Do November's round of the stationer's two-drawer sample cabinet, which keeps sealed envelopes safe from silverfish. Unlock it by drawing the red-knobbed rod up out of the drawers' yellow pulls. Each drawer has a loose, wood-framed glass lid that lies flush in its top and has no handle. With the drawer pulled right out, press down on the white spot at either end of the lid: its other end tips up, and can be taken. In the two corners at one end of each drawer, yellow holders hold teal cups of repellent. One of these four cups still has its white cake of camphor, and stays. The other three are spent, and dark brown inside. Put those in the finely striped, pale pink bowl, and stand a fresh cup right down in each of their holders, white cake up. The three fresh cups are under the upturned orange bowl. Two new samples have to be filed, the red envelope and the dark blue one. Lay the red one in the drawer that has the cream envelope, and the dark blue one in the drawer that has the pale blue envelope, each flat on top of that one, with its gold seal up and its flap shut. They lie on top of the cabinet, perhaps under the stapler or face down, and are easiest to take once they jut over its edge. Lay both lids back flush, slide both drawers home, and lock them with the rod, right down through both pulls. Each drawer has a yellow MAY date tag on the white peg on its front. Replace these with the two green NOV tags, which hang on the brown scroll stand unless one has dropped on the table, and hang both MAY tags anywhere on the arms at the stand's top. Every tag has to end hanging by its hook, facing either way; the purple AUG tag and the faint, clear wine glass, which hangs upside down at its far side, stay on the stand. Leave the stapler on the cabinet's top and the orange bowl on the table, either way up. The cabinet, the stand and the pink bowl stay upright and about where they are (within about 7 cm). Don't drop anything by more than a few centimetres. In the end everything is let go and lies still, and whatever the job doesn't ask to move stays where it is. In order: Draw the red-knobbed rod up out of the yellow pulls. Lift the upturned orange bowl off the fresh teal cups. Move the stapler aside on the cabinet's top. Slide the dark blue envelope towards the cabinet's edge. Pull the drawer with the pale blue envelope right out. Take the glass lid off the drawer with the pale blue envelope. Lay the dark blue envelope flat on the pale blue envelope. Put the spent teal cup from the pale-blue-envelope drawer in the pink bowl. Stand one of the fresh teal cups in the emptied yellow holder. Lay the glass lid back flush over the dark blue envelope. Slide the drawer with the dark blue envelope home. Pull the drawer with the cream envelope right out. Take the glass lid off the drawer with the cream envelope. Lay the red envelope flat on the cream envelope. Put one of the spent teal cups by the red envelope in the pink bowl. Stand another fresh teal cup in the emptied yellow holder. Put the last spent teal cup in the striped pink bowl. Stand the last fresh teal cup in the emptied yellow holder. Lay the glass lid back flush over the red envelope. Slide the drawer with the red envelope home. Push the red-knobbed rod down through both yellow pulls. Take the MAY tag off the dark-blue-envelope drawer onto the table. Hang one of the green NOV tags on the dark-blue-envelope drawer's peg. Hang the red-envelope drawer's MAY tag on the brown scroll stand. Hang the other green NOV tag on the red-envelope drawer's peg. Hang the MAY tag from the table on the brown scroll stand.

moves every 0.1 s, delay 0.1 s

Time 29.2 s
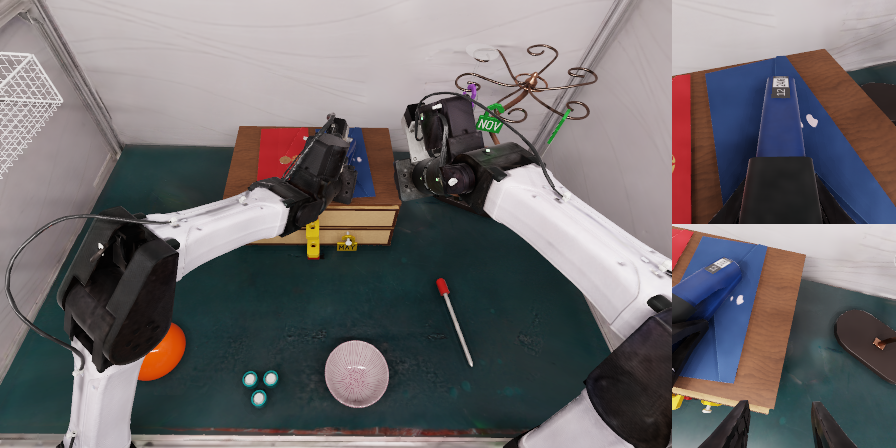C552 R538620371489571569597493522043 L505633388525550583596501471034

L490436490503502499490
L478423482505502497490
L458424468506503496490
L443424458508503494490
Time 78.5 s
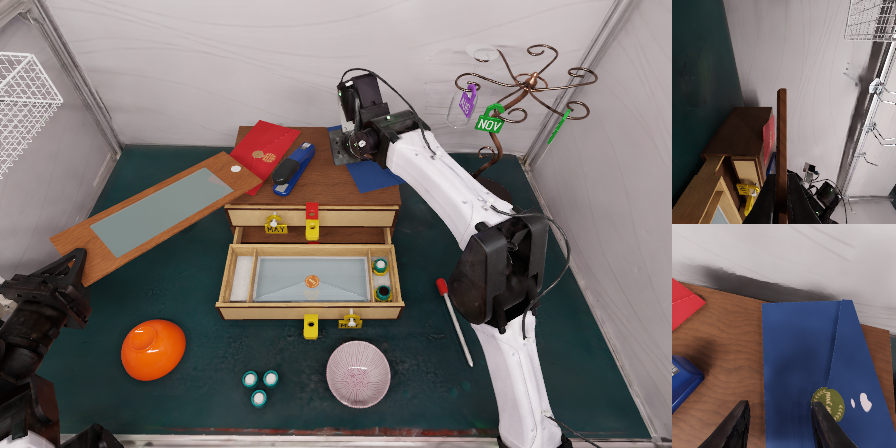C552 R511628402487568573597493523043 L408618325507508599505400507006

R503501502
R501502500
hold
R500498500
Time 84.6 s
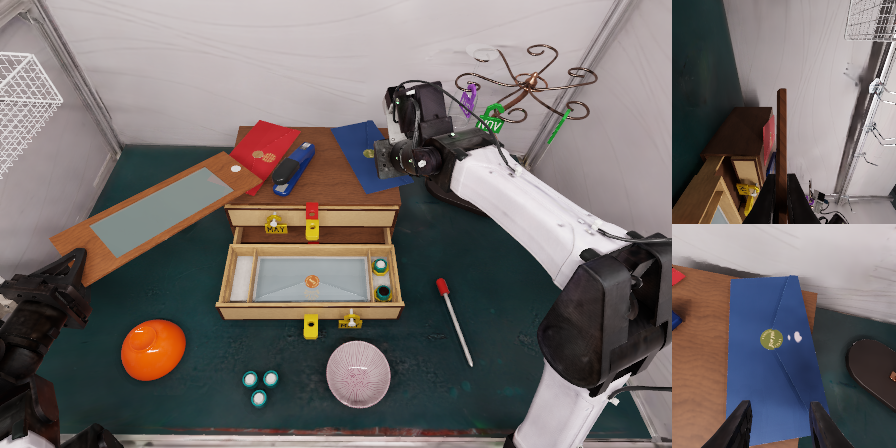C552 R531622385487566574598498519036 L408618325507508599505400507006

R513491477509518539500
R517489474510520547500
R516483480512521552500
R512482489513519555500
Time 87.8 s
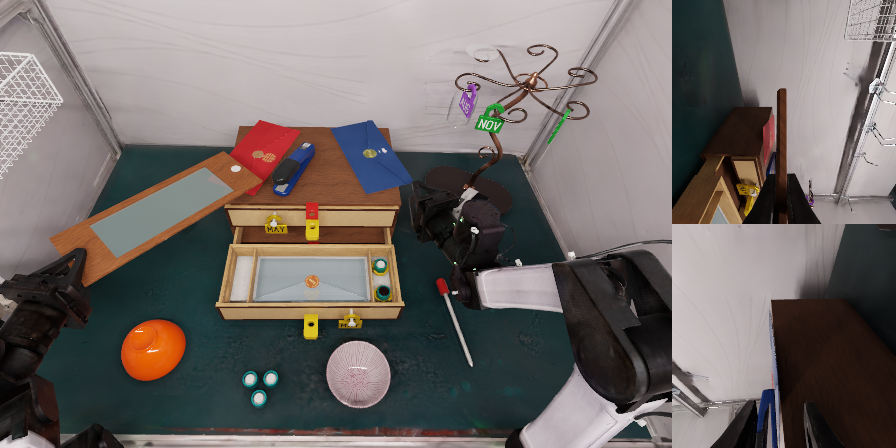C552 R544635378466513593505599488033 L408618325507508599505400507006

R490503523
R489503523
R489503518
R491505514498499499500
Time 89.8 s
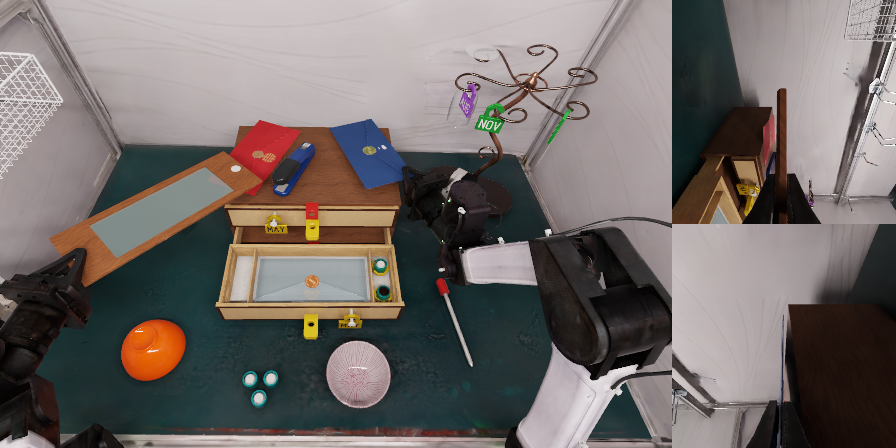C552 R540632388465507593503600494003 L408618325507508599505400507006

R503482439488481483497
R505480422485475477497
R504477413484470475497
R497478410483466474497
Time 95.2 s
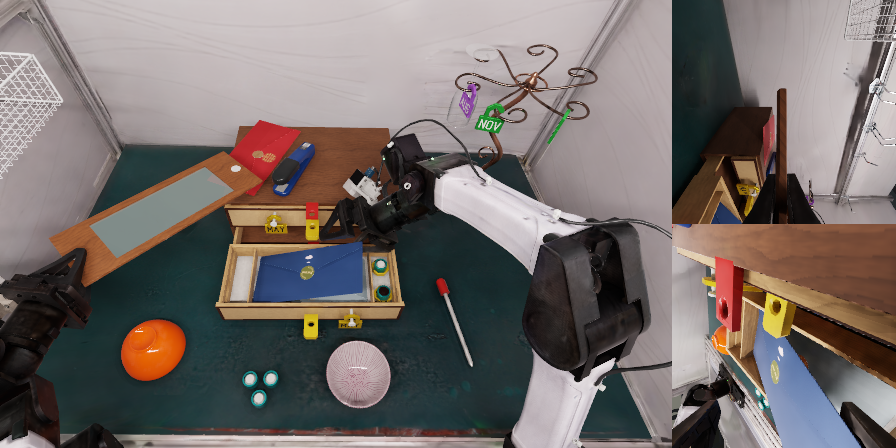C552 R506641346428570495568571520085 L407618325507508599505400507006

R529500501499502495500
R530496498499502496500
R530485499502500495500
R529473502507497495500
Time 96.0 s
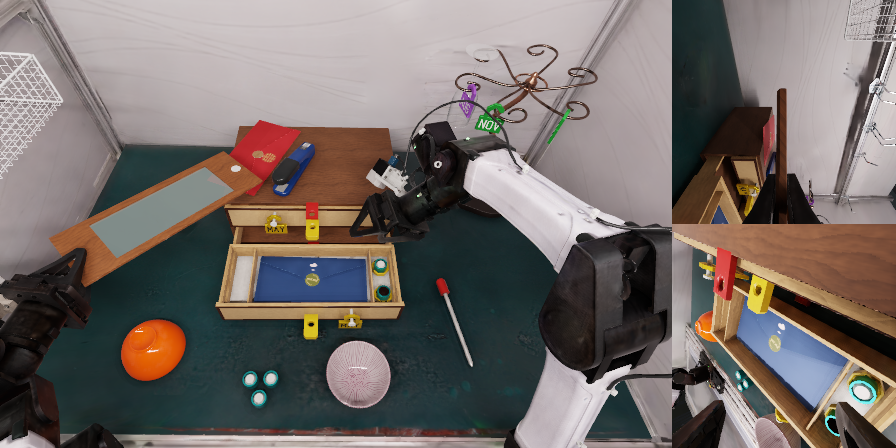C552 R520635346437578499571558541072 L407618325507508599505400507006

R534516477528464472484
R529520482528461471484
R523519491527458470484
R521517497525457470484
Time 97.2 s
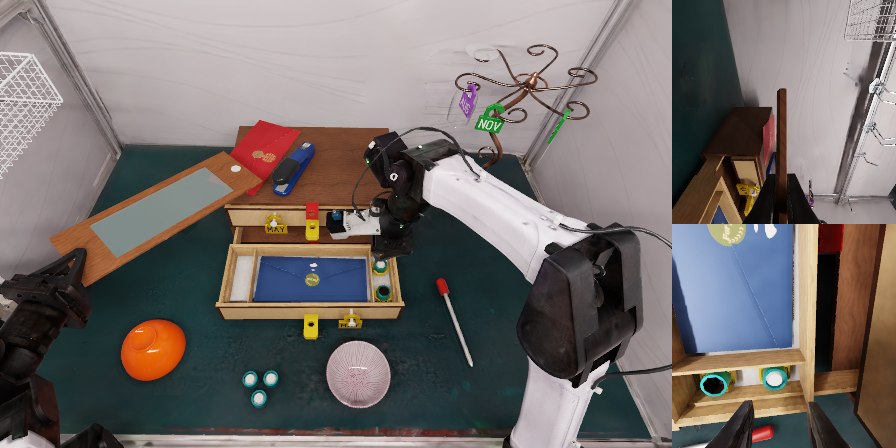C552 R526647348489599511501489599037 L407618325507508599506400507006

R509501499501499494500
R507501499500500495500
R507502498500500495500
R507502498500501496500
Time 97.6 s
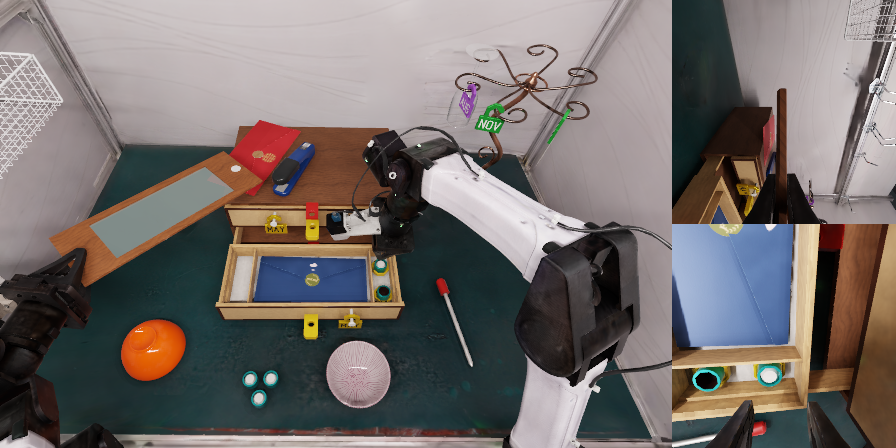C552 R526647349490599512498488599037 L407618325507508599506400507006

R506502499500501496500
R504502499
R503501498
R501501499
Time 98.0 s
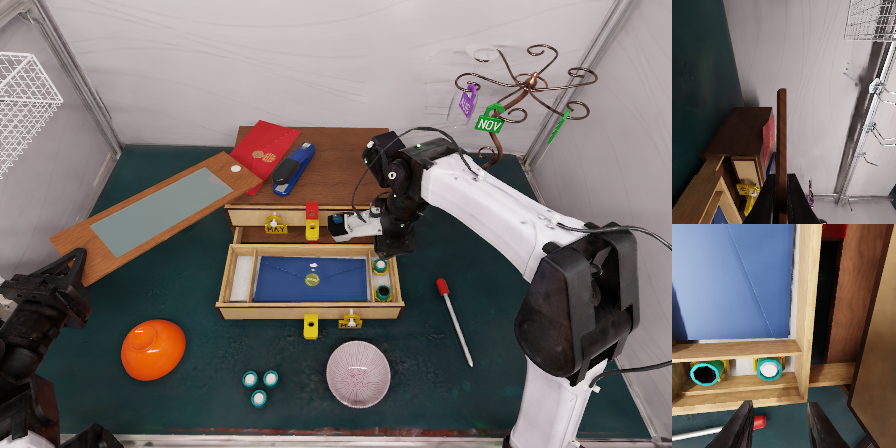C552 R528647348494599512498488599037 L407618325507508599506400507006

hold
hold
hold
R500504490
R500506481499500501500
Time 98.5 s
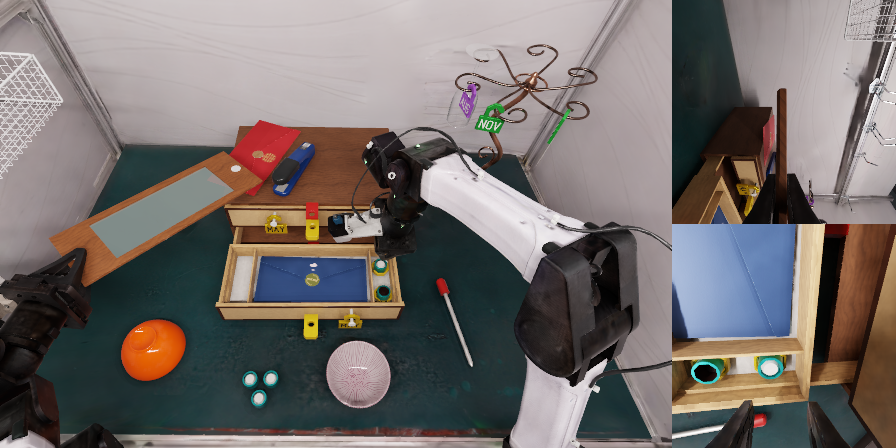C552 R528648348494599512498488599037 L407618325507508599506400507006

R500509466498500501500
R498501461500501502500
R496493468503501504500
R495491478504501504500
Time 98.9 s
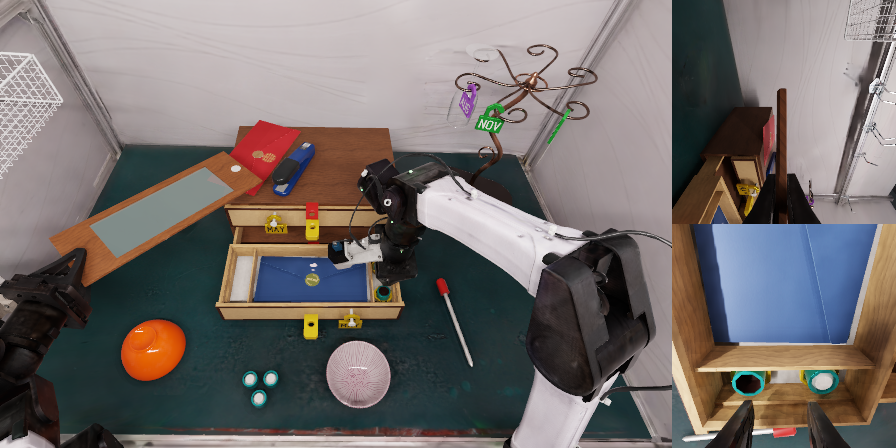C552 R529654334498600505496495600037 L407618325507508599506400507006

R497499491502502503500
R498507497500502501500
R499513499498502500500
R500518498496501498500
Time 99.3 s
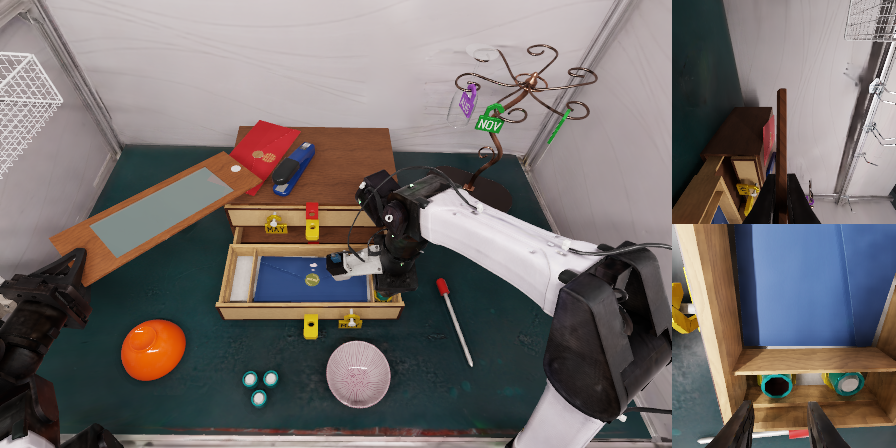C552 R528654332497600505498495600037 L407618325507508599506400507006

R500521497495501498500
R501519497495500498500
R500511498
R500505499
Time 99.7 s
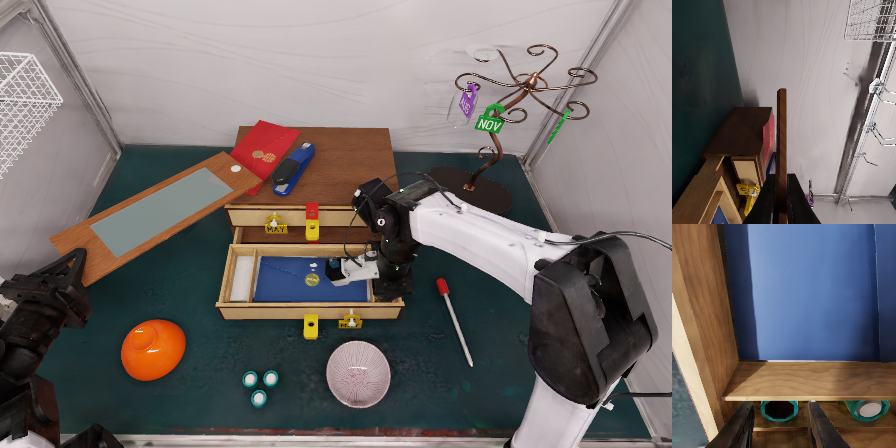C552 R529660332500600500498500600037 L407618325507508599506400507006

hold
hold
hold
hold
R500501499500500501493
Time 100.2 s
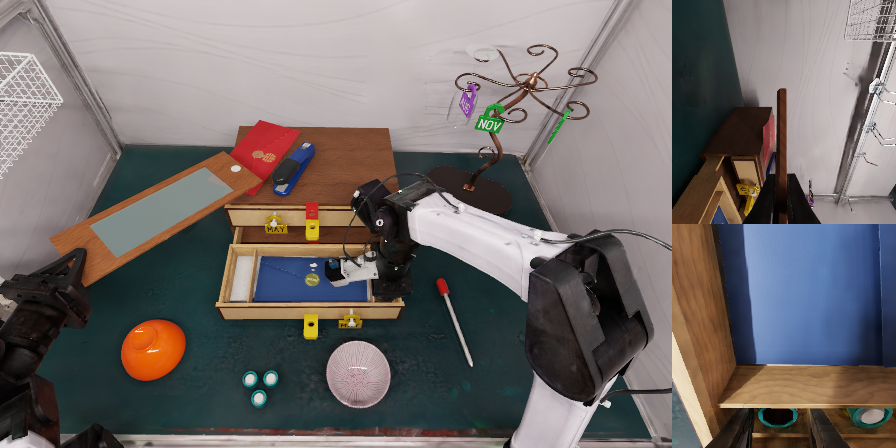C552 R528660332500600500498500600037 L407618325507508599506400507006

R500501499500500501493
R499500499500500501486
R499498500500500501486
R499498500500500501486
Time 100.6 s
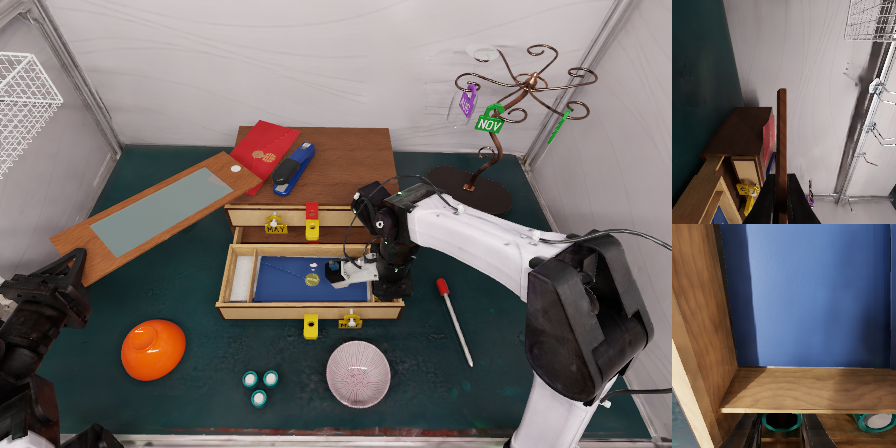C552 R529661331500600500498500600026 L407618325507508599506400507006

R499498500500500500493
R499498500500500501493
R498492501502500502493
R498487502504500503490
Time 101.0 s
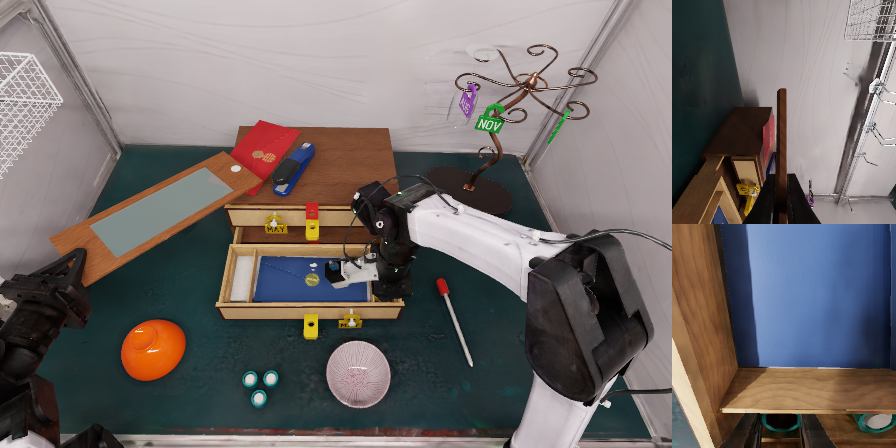C552 R528661331500600500498500600025 L407618325507508599506400507006

R499475501506501504490
R500465499508502506490
R497454489507504506490
R493449480505505505490
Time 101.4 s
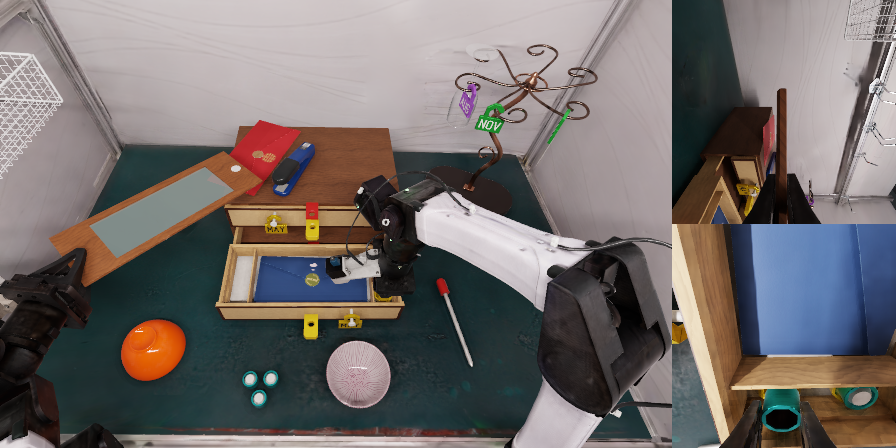C552 R528653332495600506499493600025 L407618325507508599506400507006

R482458457500504502490
R471466440498504501490
R467484427496502499490
R468497423495502498490
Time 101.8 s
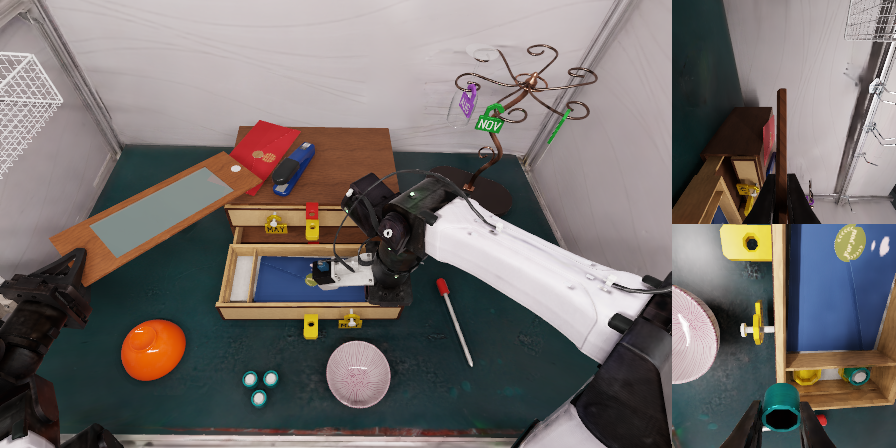C552 R518642316492599507497493600025 L407618325507508599506400507006

R479516434494503495490
R486527446495504494490
R495525468497505495490
R496520483499505497490
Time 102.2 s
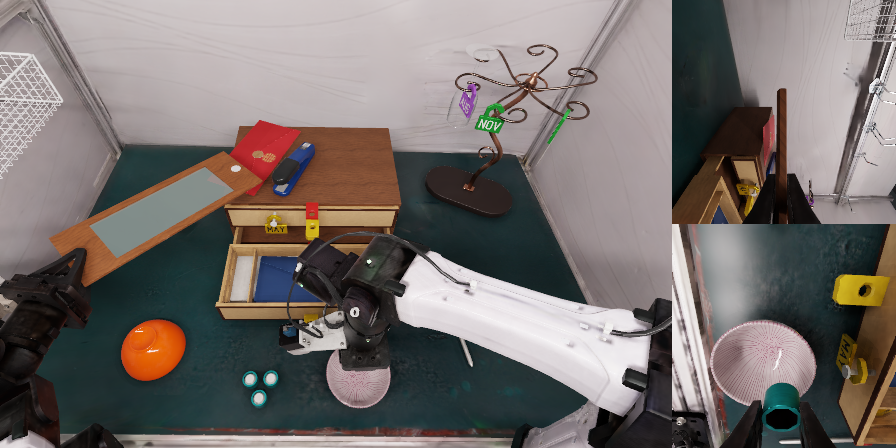C552 R513649295500600499494501600025 L407618325507508599506400507006

R496511495500504499490
R497507499501503500490
R498505500
R499504500
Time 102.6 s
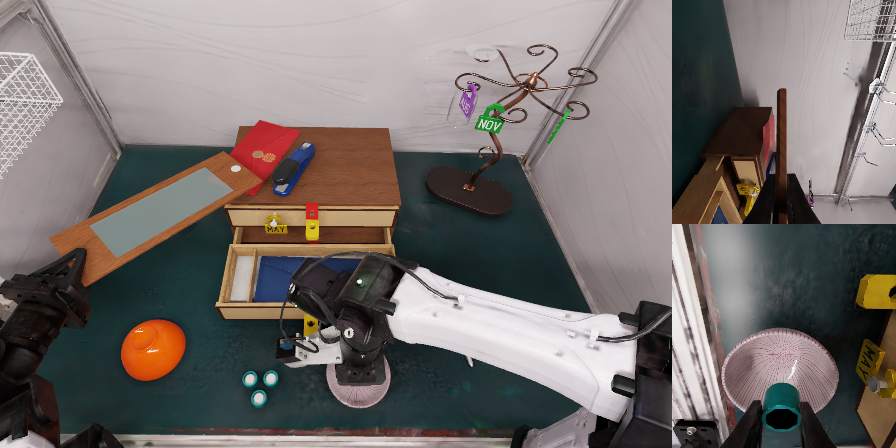C552 R512651294499600499498501600025 L407618325507508599506400507006

R499503500
R499503500
R500503500
R500502500
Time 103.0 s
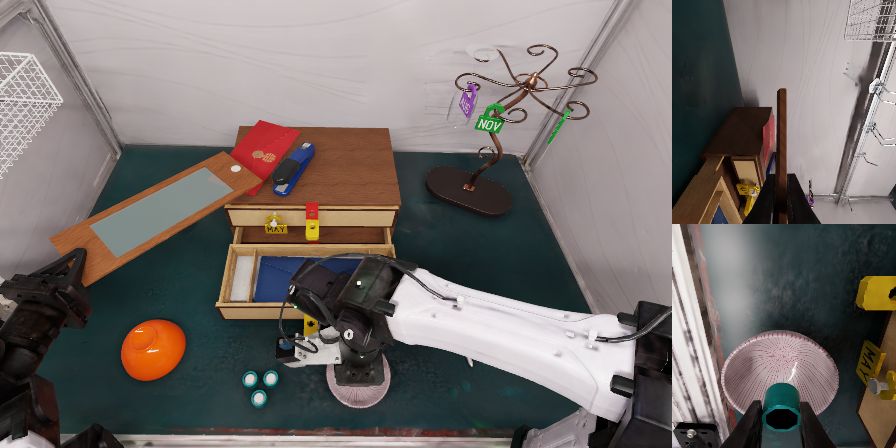C552 R511651294499600500498500600025 L407618325507508599506400507006

R501502500
hold
hold
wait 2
R498507503501500501490
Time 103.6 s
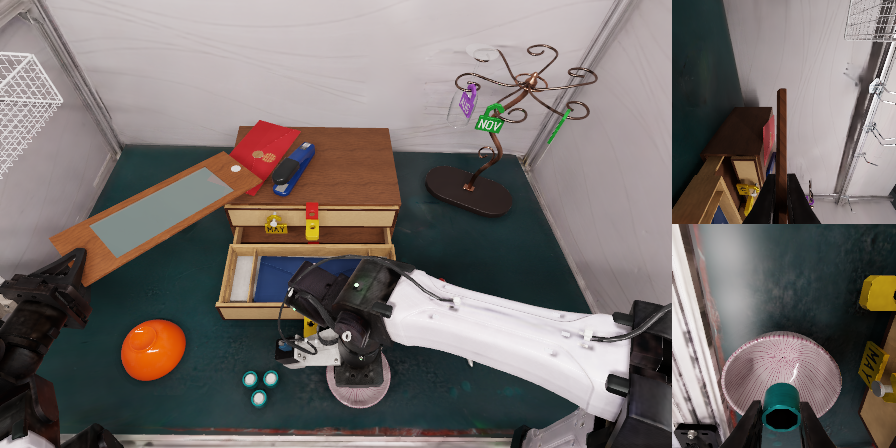C552 R511652293500600500498500600025 L407618325507508599506400507006

R494514504502500502490
R496524503
R498530502500500501490
R498526502
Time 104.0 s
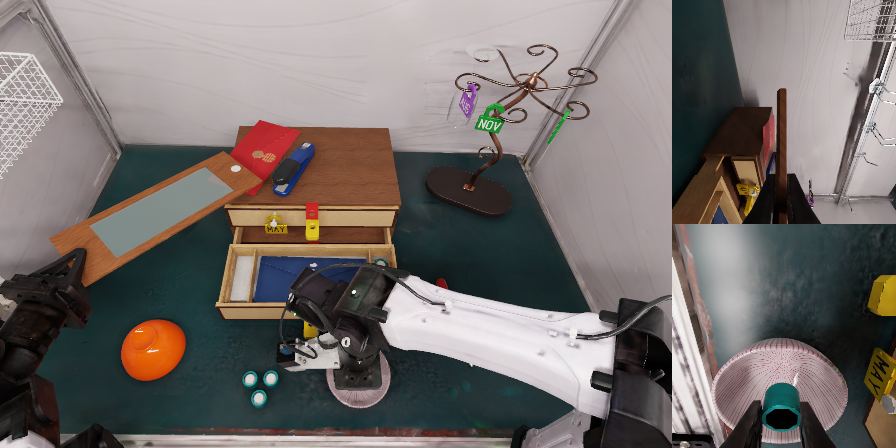C552 R512659293501600500498500600025 L407618325507508599506400507006

R496520503
R495513503501500502490
R496510503
R497506502500500501514
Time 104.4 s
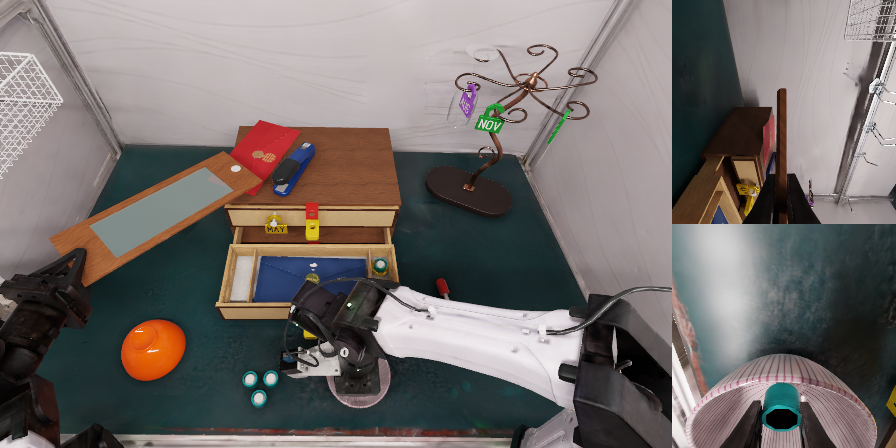C552 R512665293501600500498500600025 L407618325507508599506400507006

R498503502500500501513
R499500501500500501510
hold
hold
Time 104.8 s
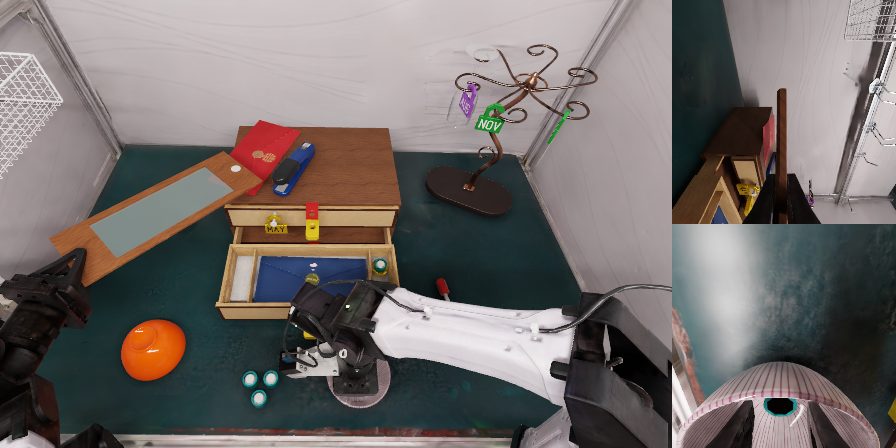C552 R512665294501600500498500600037 L407618325507508599506400507006

hold
R505490498499499498500
R510481495497498496500
R497465497498492498500
R481450500500486501500
R452455501501477503500
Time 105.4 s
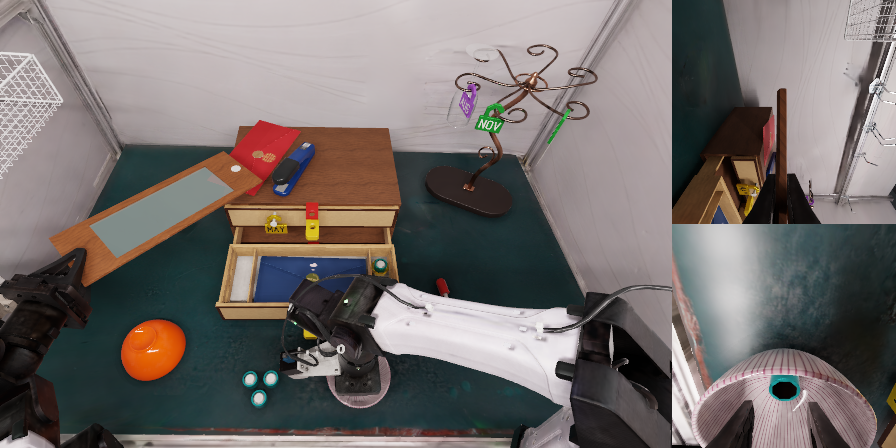C552 R510658294501600499494501600037 L407618325507508599506400507006

R434471496500471501500
R427499494499469498500
R428515494500469498500
R449523496500475498500
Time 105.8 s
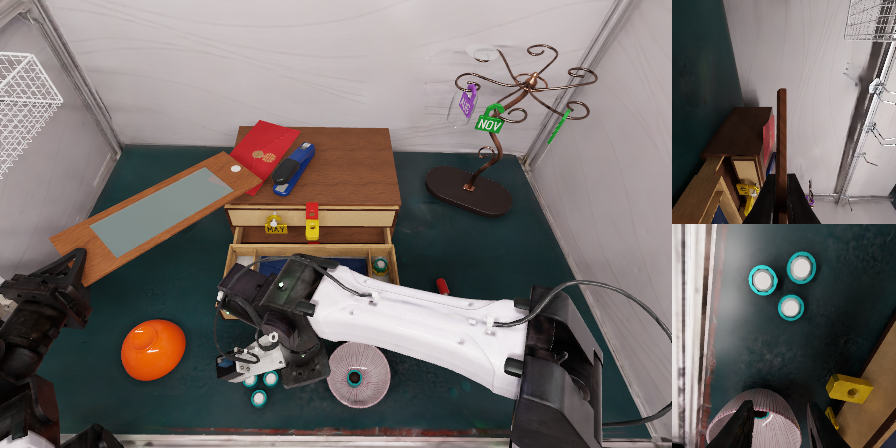C552 R484654294498600501466498594037 L407618325507508599506400507006

R465526497500480499500
R486522498500488498500
R494518500500493499500
R496508500500496501500
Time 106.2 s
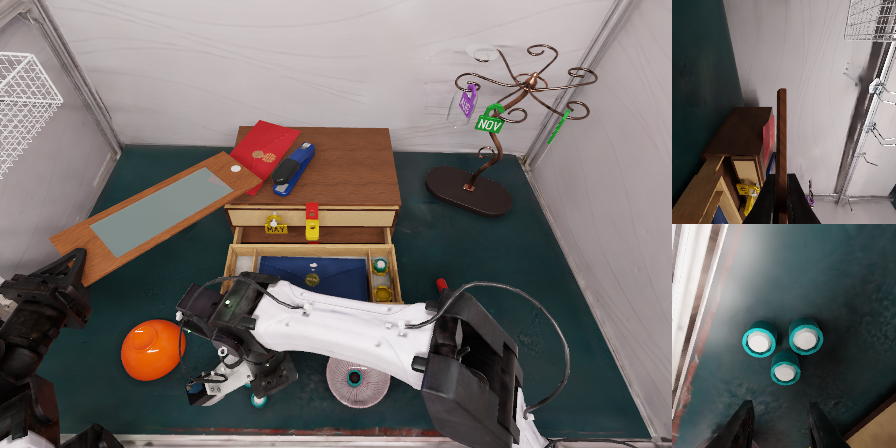C552 R477662293501600499452501588037 L407618325507508599506400507006

R498504500500497501500
R499502499
hold
hold
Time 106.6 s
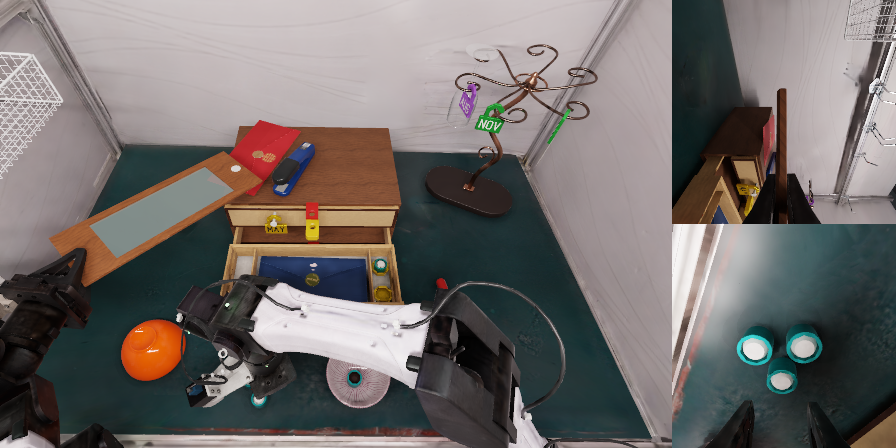C552 R477663293500600500451500587037 L407618325507508599506400507006

hold
hold
R499506499
R498511499
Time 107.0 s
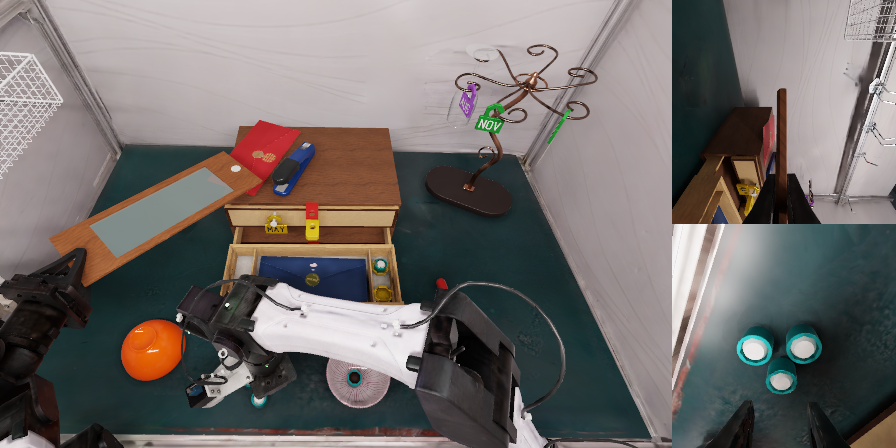C552 R477663293500600500450500587037 L407618325507508599506400507006

R498516499
R497519499
R497518499
R497515499
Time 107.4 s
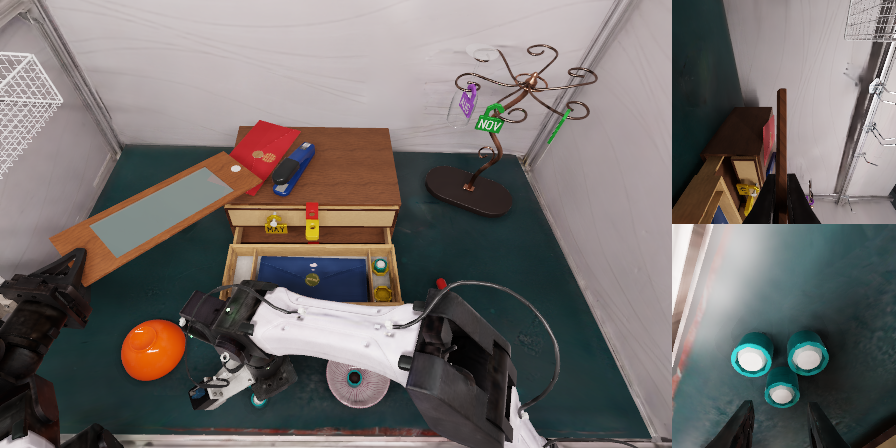C552 R477668293501600500450501587037 L407618325507508599506400507006

R497510499
R497506499
R497504499
R498503498
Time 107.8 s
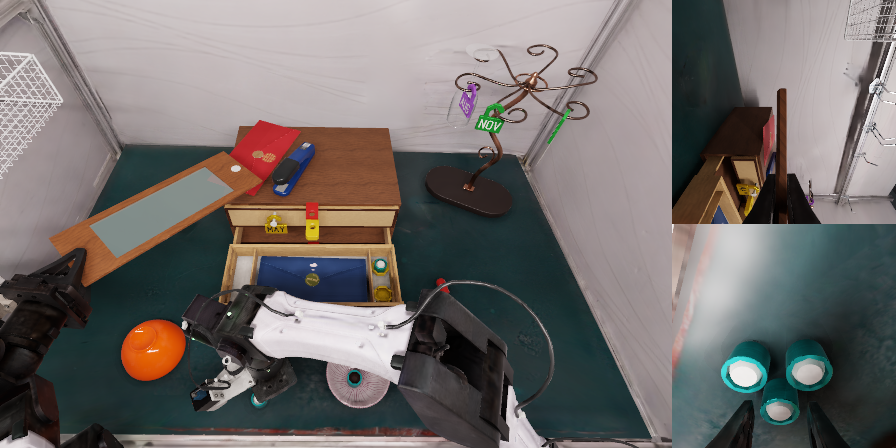C552 R476670293500600500450500587037 L407618325507508599506400507006

R499503498
R500502498
hold
hold
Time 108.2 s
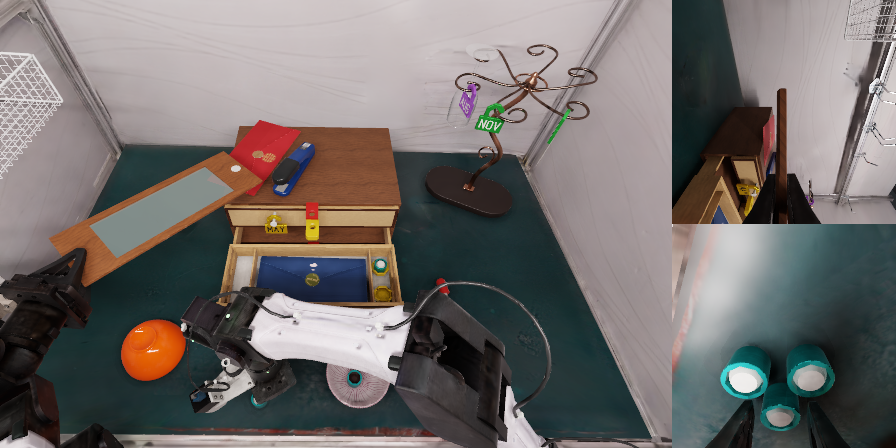C552 R476670293500600500450500587037 L407618325507508599506400507006

hold
R500500500500500500493
R500500500500500500493
R500500500500500500486
R500500500500500500486
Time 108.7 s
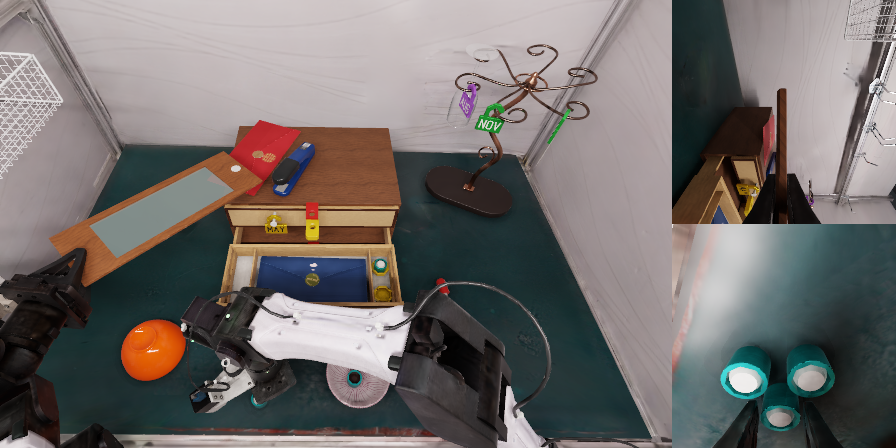C552 R476670293500600500450500587026 L407618325507508599506400507006

R500500500500500500486
R500500500500500500486
R500500500500500500493
R500500500500500500493
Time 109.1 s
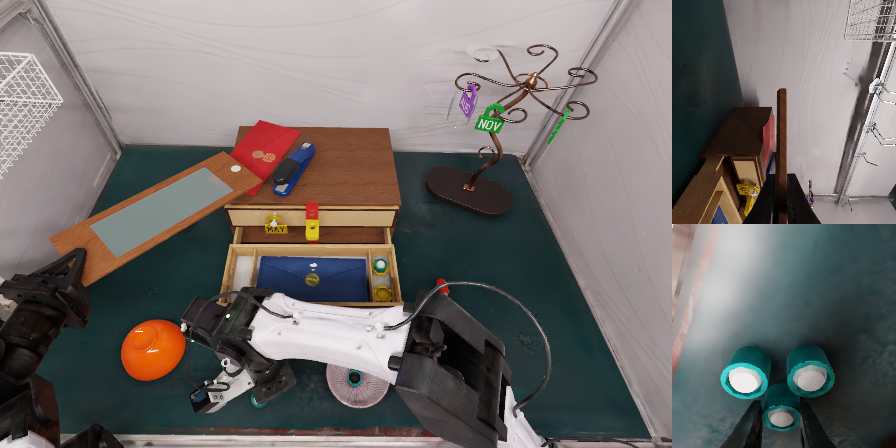C552 R476670293500600500450500587025 L407618325507508599506400507006

R503492499499500499493
R505483498499501497490
R509468503500503499490
R511454509501505502490
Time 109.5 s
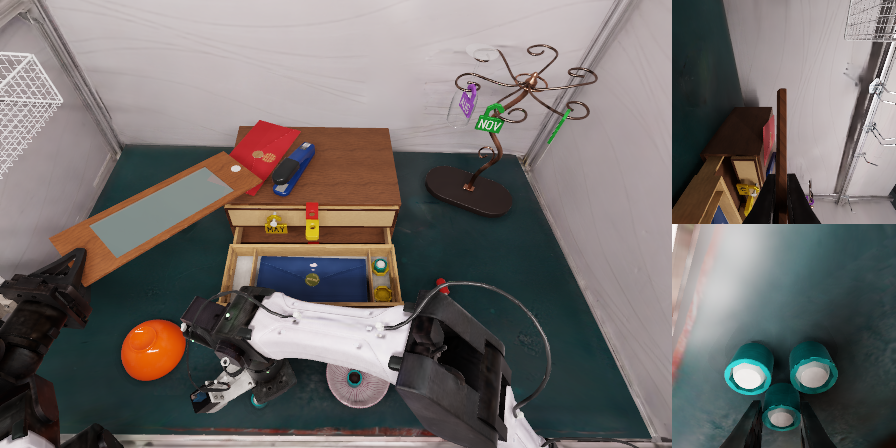C552 R477668293502600499450502587026 L407618325507508599506400507006

R528445523502510504490
R541434536503514507490
R554435549504517508490
R563445552504516507490
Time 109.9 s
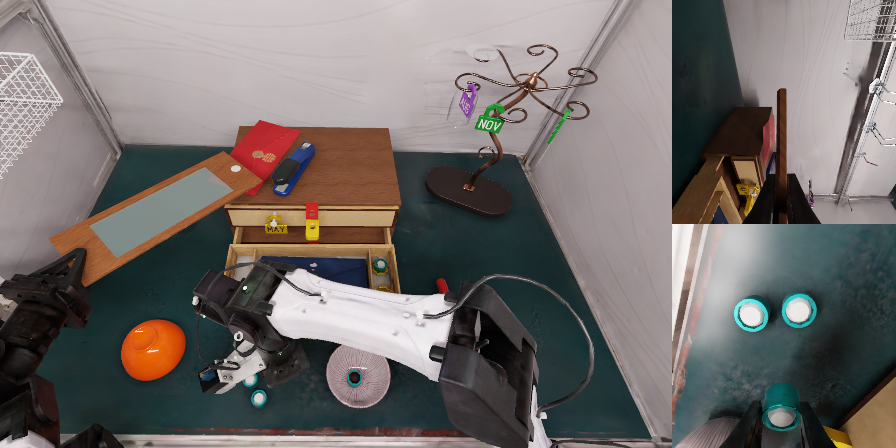C552 R486654301497600501460498592026 L407618325507508599506400507006

R565461550504514505490
R565471549504513504490
R564480550506514505490
R564485552507515506490
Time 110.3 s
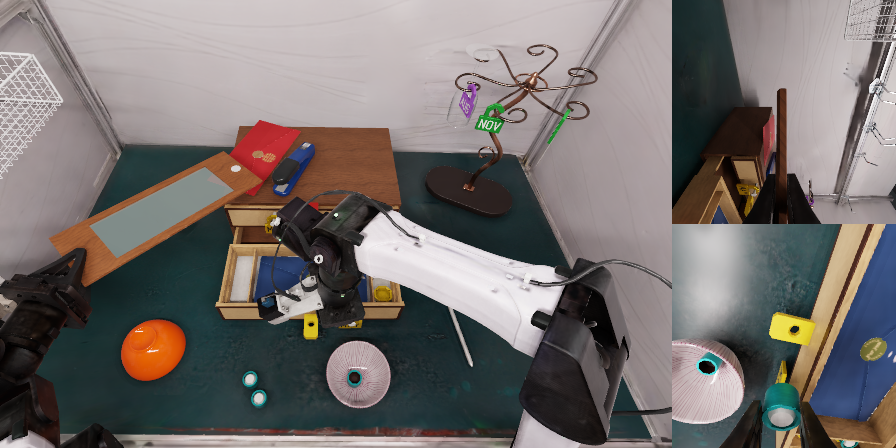C552 R508646318495600504479495598026 L407618325507508599506400507006

R556494544507514505490
R545500539507513505490
R529503525506509504490
R518502516506506504490
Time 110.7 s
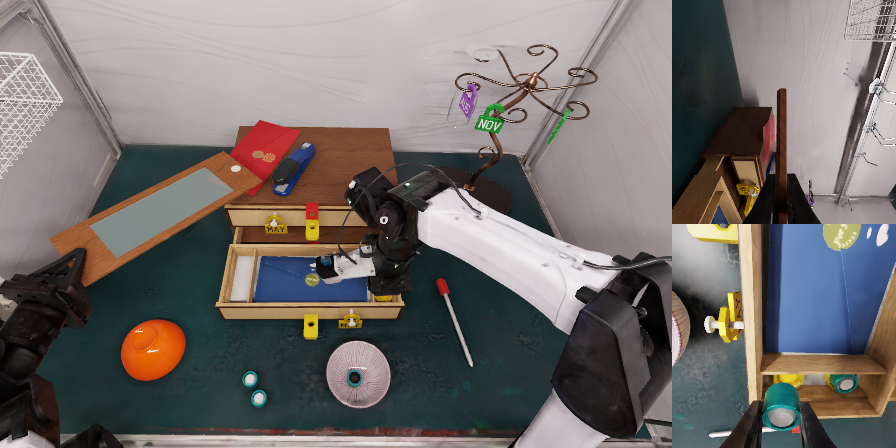C552 R526650330495600507496493600025 L407618325507508599506400507006

R507494511506503504490
R502489509506501504490
R501485508506500504490
R502485507505501503490
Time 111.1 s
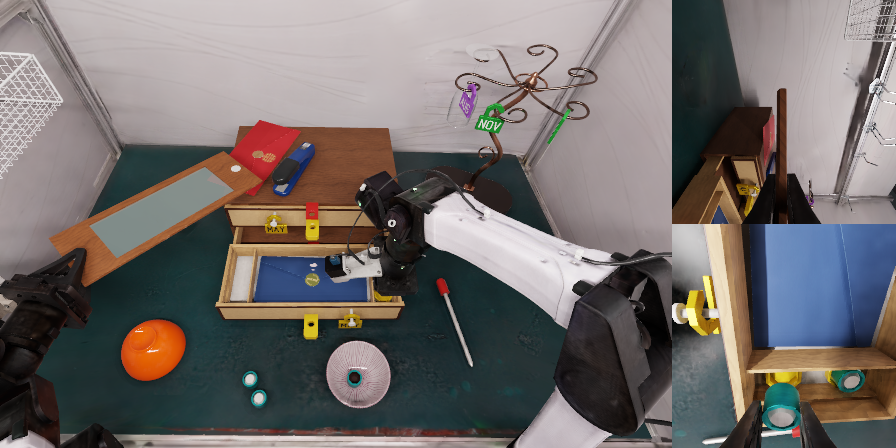C552 R527652330495600508497492600025 L407618325507508599506400507006

R502486506505501503490
R502486506505501503490
R502487505504501503490
R501492503503500502490
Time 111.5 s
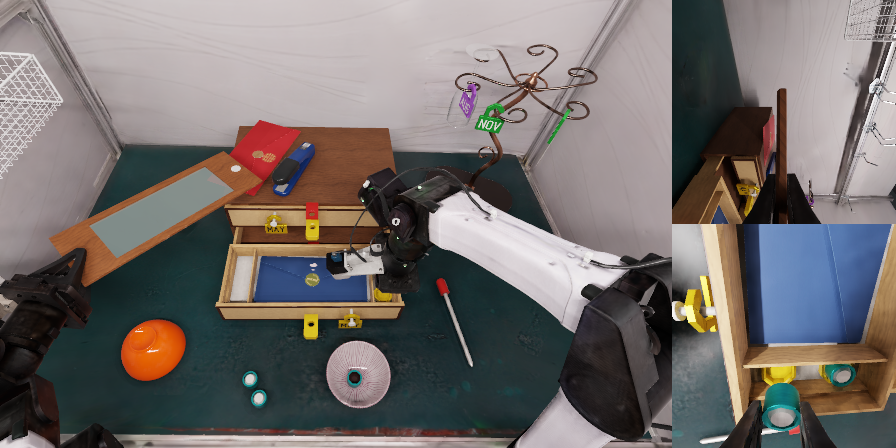C552 R528649331493599511498489599025 L407618325507508599506400507006

R500497502
hold
hold
hold
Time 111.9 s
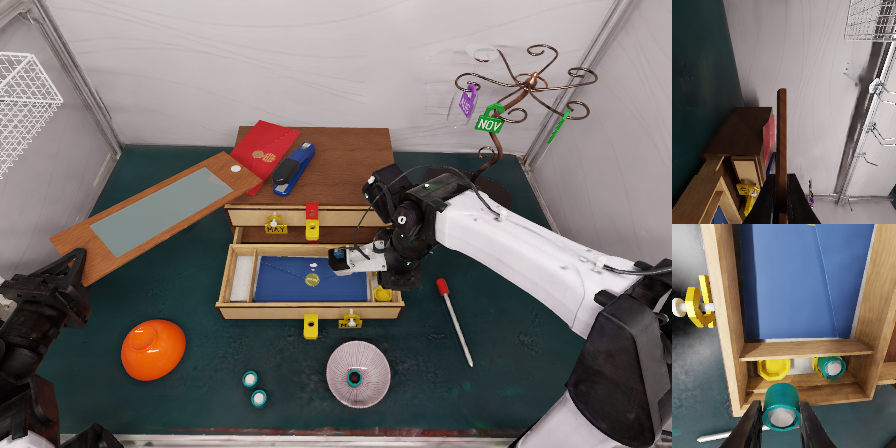C552 R528648332492599513498487599025 L407618325507508599506400507006

R500505500499500499490
R500510500498500498490
R501519500495500497490
R502527498492500495490
R502531497491500494490
R502528497492501494490
R502518498495501496490
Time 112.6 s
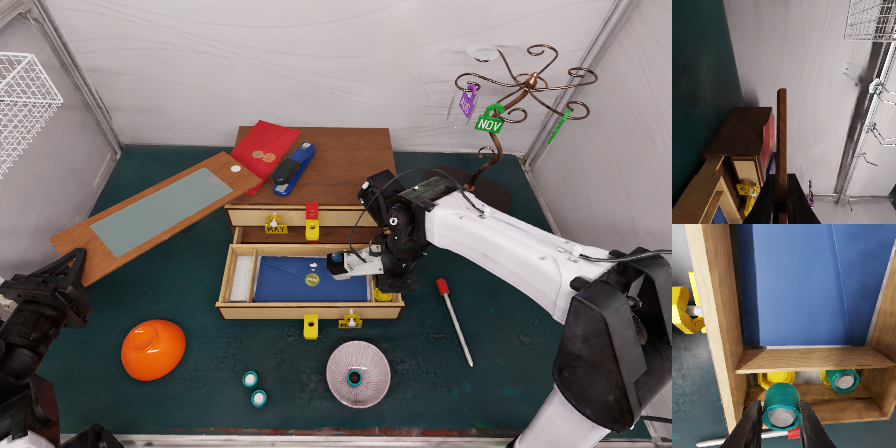C552 R528654332496600507497493600025 L407618325507508599506400507006

R501512498496501497490
R501509499497500498490
R501508498497500498490
R501508498497501498490
R501508498497500498490
